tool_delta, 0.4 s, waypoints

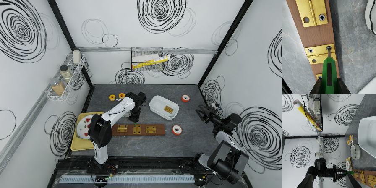R 401 649 421, -71 0 71, -1 100 -1, 49. L -28 763 395, 1 100 -2, 15 2 99, 21. Camera 900, 2 77 64, 100 -2 0

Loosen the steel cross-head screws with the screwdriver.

R500500500500500500501 L501497482499502539479
